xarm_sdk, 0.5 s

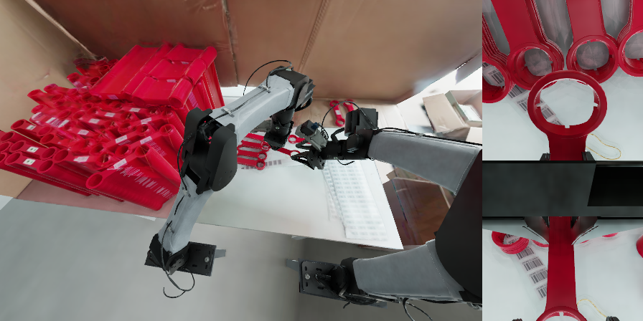R 356 -113 82, 28 76 -59, 94 -34 1, 51. L 379 -41 77, 0 1 -100, 94 -34 0, 20. Camera 43 2 551, 48 13 -87, 13 -99 -8
right.set_servo_cartesian([356.3, -112.6, 82.0, 179.5, -54.1, 70.8])
right.set_gripper_position(471)
left.set_servo_cartesian([379.2, -41.3, 76.8, -179.7, -0.6, 70.3])
left.set_gripper_position(181)

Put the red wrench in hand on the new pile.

right.set_servo_cartesian([354.3, -113.7, 70.7, 182.1, -53.2, 68.7])
right.set_gripper_position(459)
left.set_servo_cartesian([379.1, -41.3, 76.8, -179.7, -0.5, 70.3])
left.set_gripper_position(145)
